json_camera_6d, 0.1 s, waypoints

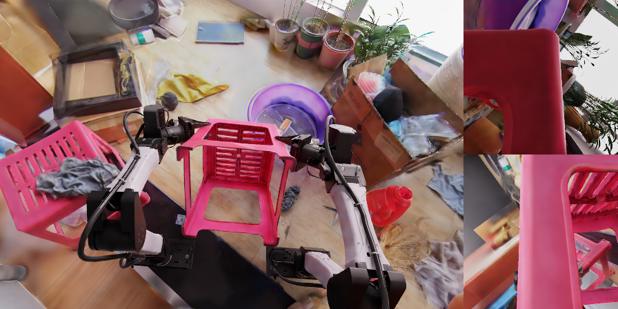R 143 -31 732, -73 -31 61, -4 91 42, 37. L -84 -84 809, 85 -21 48, 2 -91 -42, 36. Camera 1001, 2 -43 -90
{"right": {"position": [0.143, -0.031, 0.732], "rotation": [0.680, -0.279, 0.678, -0.041, 0.909, 0.415], "gripper": 0.037}, "left": {"position": [-0.084, -0.084, 0.809], "rotation": [-0.528, -0.368, 0.765, 0.017, -0.905, -0.424], "gripper": 0.036}}

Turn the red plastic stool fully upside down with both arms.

{"right": {"position": [0.147, -0.040, 0.749], "rotation": [0.645, -0.045, 0.763, -0.103, 0.984, 0.145], "gripper": 0.001}, "left": {"position": [-0.084, -0.077, 0.829], "rotation": [-0.570, -0.148, 0.808, 0.063, -0.989, -0.137], "gripper": 0.000}}
